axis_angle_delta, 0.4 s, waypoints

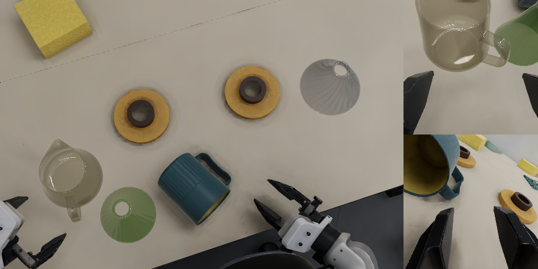R 213 -85 51, 80 57 -18, 58 -68 44, 36. L 255 271 77, 43 -66 -62, -81 -58 6, 85. Camera 102 50 925, 26 -6 -96, -23 -97 0

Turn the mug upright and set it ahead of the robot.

right position: -1.4 2.6 0.6; rotation: 0.63 -0.78 -0.06 9.4; gripper: 3.6
